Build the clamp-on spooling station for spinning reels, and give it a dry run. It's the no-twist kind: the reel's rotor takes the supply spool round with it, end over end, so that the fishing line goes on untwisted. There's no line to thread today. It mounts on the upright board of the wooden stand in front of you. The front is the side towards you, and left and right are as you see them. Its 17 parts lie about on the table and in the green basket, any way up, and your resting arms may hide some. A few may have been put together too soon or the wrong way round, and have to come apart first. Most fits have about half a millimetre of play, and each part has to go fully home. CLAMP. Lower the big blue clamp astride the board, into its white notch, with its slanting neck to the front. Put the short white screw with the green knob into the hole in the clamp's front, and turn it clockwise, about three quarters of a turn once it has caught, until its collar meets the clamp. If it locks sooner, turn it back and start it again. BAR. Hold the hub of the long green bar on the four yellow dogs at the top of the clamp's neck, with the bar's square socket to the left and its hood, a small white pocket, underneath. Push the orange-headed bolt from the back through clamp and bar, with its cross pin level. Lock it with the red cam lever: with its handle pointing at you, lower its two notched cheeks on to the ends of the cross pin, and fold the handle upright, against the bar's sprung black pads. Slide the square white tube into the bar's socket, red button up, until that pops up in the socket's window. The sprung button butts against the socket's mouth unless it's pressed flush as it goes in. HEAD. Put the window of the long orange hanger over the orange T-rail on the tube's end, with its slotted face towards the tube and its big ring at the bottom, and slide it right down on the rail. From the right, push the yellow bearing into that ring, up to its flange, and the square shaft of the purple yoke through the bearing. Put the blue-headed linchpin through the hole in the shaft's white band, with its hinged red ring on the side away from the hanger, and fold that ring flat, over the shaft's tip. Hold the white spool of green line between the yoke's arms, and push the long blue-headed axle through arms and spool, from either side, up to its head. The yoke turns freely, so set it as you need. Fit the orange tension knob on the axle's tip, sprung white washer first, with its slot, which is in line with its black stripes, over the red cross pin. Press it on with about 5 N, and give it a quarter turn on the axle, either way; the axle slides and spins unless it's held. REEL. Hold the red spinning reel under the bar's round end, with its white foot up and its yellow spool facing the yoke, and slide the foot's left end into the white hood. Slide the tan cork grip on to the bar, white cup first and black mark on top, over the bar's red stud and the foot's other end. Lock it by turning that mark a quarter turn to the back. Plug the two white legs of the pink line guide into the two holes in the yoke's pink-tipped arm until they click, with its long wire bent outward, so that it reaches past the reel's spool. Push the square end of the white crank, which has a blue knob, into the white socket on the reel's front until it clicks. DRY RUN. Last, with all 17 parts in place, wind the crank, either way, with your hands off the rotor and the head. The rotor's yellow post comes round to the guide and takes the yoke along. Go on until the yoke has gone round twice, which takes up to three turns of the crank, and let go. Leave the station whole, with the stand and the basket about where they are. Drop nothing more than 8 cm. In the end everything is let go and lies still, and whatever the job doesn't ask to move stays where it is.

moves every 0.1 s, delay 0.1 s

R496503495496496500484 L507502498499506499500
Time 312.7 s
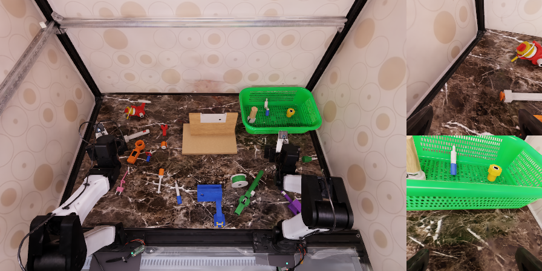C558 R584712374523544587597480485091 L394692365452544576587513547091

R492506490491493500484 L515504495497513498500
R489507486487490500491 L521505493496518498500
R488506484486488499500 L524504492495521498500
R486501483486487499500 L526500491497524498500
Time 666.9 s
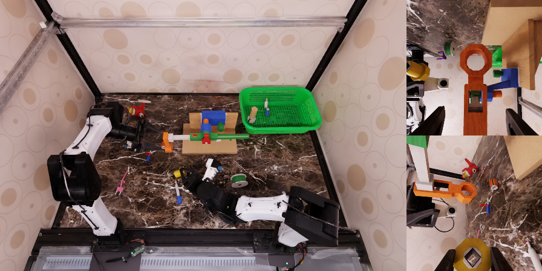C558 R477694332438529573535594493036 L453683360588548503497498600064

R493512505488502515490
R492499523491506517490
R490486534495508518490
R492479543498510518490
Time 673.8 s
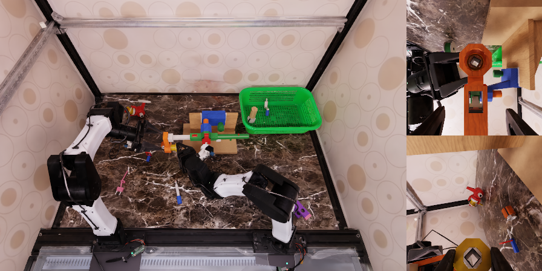C558 R469697361449523583503597474036 L453683360588548503497498600064

R491502499499500501500
R493502499
R493502499
R492502499
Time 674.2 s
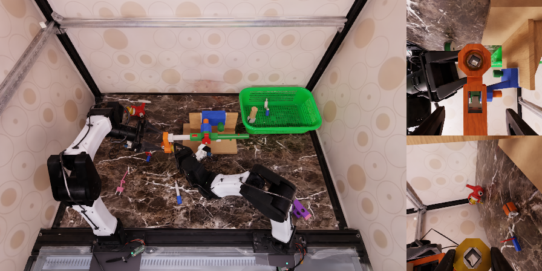C558 R467697361449523583502597474036 L453683360588548503497498600064

R493502500
R493501500
R493501500499499501500
R492500499
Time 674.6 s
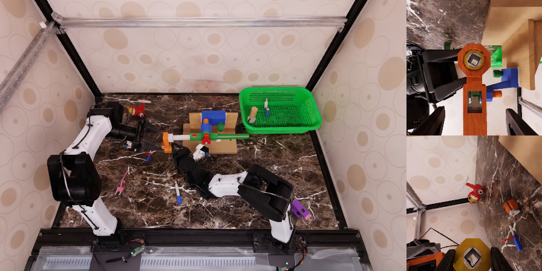C558 R465697361449523583502596474036 L453683360588548503497498600064

R492500498
R492501496500497501500
R491501495500496501500
R491500494500495501500
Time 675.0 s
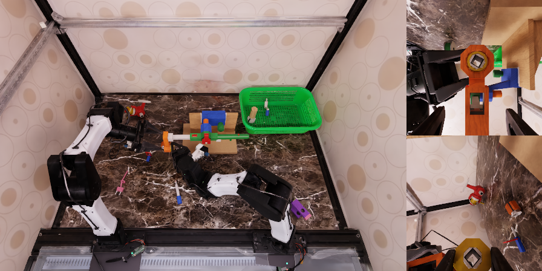C558 R465697361450523584501596473036 L453683360588548503497498600064

R490500494500494501500
R489500493500494501500
R491500494500495501500
R492500495500496501500
R492501495500496501500
R492501495500496501500
R492500495500496501500
R492500495500495501500
R492501495500495501500
R492500495500496501500
R492500495500496501500
R493501495500496500500
R493501495500496500500
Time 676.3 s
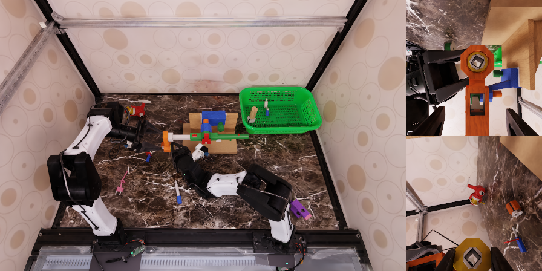C558 R464696362450523584500597474036 L453683360588548503497498600064

R493501495500496500500
R494502495499496499500
R494502495499496499500
R494502495499496499500
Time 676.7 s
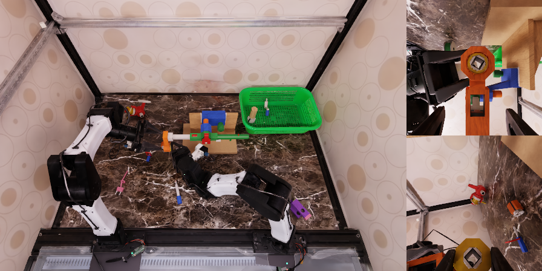C558 R464696362450522584499597474036 L453683360588548503497498600064

R502498502500501500490
R510493509501506501490
R510493508501505501535
R510494508501505501535
R512494508501506501522
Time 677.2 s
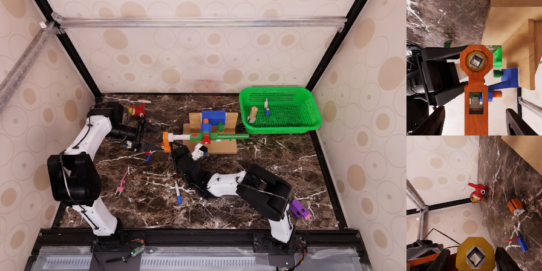C558 R464696361449522583499597474058 L453683360588548503497498600064

R514493508502507501500
R520495503501509500500
R526496497501509500500
R528495493501509500500
R529490491502509501500
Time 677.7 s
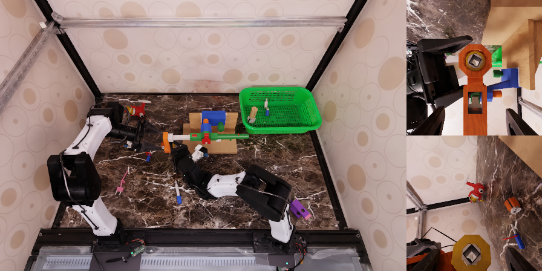C558 R464698359449524582501596473069 L453683360588548503497498600064

R527481500503510503500
R523480503503509503500
R520484504502508502500
R518488502501507501500
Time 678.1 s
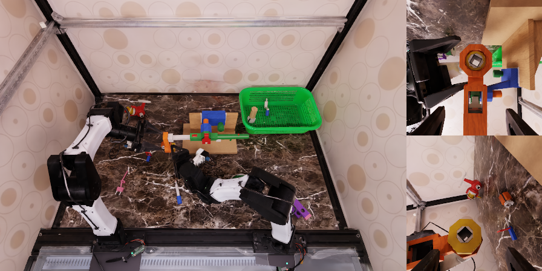C558 R465697355447524582501596473069 L453683360588548503497498600064

R517490500501506501500
R517491499501505501500
R516492499500505500500
R516491502500505501500
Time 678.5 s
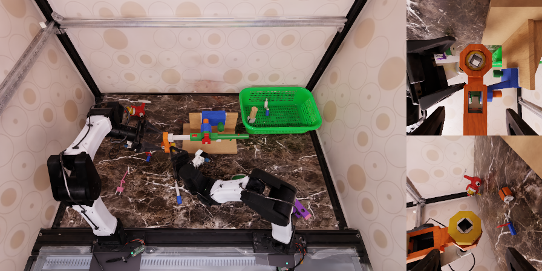C558 R464697353446524580502596473069 L453683360588548503497498600064

R517489504501506501500
R519490507501507501500
R520491507501508500500
R520491507501508500500
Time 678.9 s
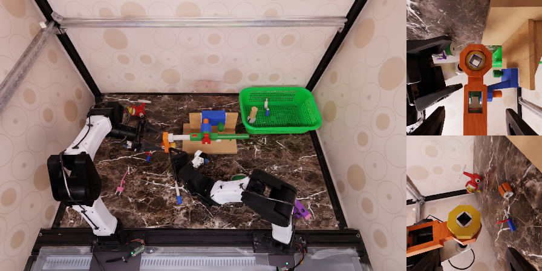C558 R464697352444524579502596473069 L453683360588548503497498600064

R520491508501508500500
R518492508501508500500
R514497508501507500500
R509502505500505499500
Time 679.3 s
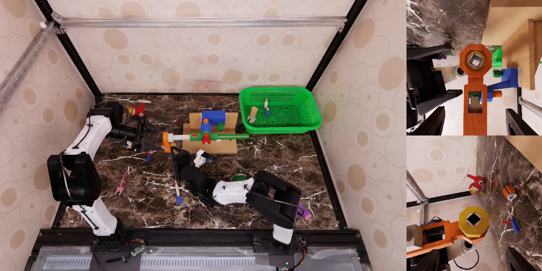C558 R466694352446522581500596474069 L453683360588548503497498600064

R506504504
R503502503
R501501502
hold
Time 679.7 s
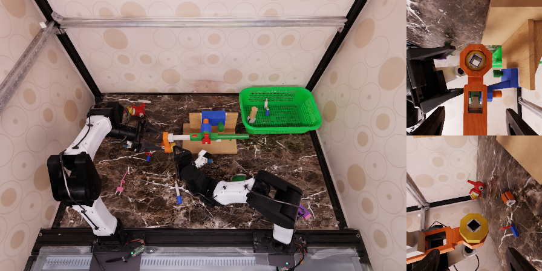C558 R468694353449523583500596474069 L453683360588548503497498600064

hold
hold
R497497500503494502488
R495494500506489503488
R493490499509484505493
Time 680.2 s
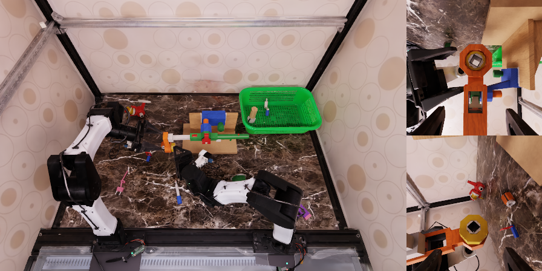C558 R469695353449522583500597474061 L453683360588548503497498600064

R488485497512480506500
R489487496514478506500
R491493496515476505500
R496500497515477503500
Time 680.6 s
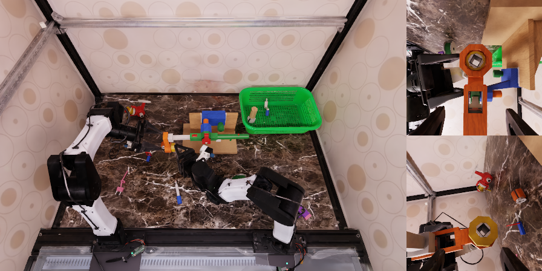C558 R469692355437513576498598481058 L453683360588548503497498600064

R497501497516477502500
R498496500519481502500
R499492503522485502500
R492495503521489501500
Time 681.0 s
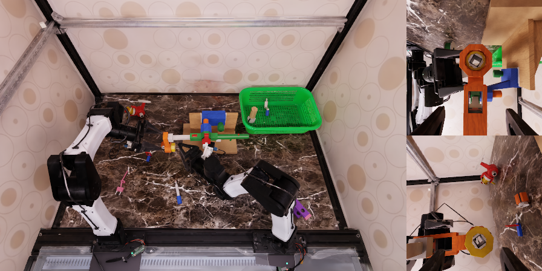C558 R472695359426505568499600492058 L453683360588548503497498600064

R486498502519492501500
R482496500517494501500
R482491501516495502500
R485488500515496502500
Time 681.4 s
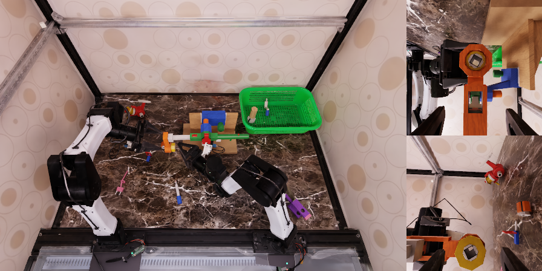C558 R471697361423498564500600504058 L453683360588548503497498600064

R486490500513496502500
R487495500511496501500
R489497499509497501500
R489500497507497500500
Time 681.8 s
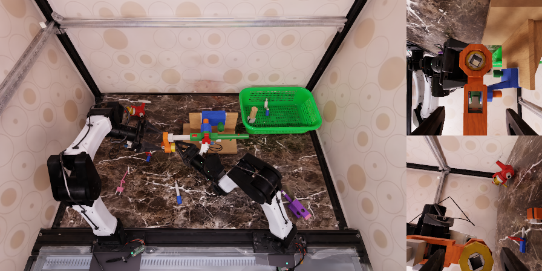C558 R468696363423491563499599512058 L453683360588548503497498600064

R489502495506497500500
R489504495506497500500
R490503494505497500500
R491501493505497500500
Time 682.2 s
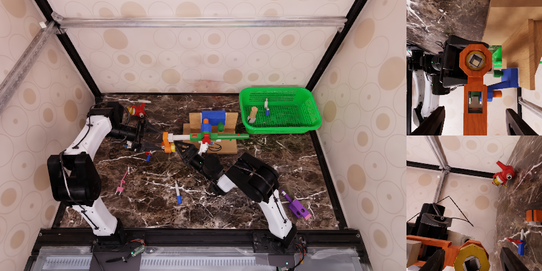C558 R467697364423491563499599514058 L453683360588548503497498600064

R491498493505497500500
R491497493505497501500
R491498493504497501500
R492498494504497501500
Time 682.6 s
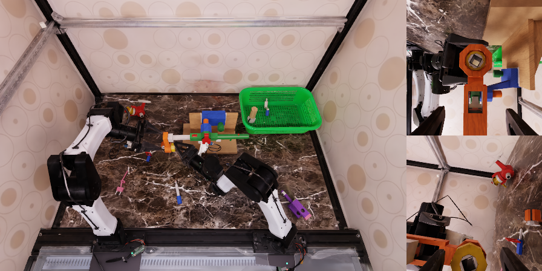C558 R467697363423490563500599515058 L453683360588548503497498600064

R493499495503497500500
R496499497502498500500
R498499498
R498500499
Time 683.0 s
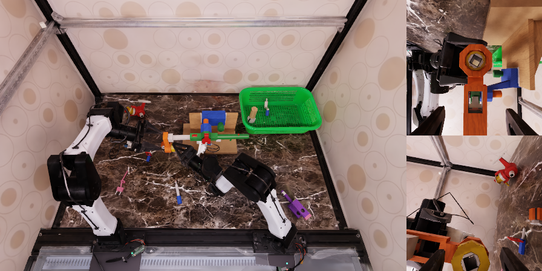C558 R466697362422488561499599517058 L453683360588548503497498600064

hold
hold
hold
hold
